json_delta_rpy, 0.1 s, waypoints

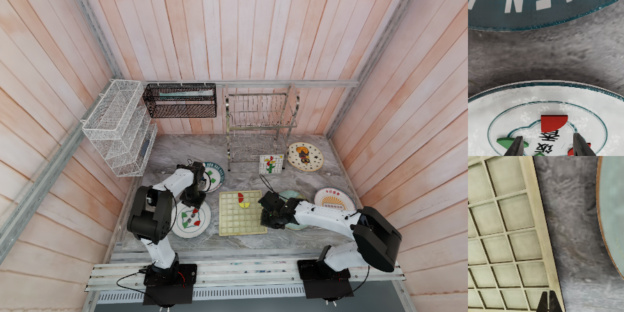R 187 -97 32, 17 19 -97, -20 -95 -23, 1. L 267 235 38, -13 5 -99, -35 -94 0, 39. Camera -107 68 892, 62 -3 -78, -3 -100 1

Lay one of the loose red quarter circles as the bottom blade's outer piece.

{"right": {"position": {"x": -1.2, "y": 3.8, "z": -15.9}, "rotation": {"roll": -0.1, "pitch": 0.0, "yaw": 0.2}}, "left": {"position": {"x": 4.1, "y": -9.2, "z": -12.6}, "rotation": {"roll": -0.4, "pitch": -1.2, "yaw": -0.2}}}
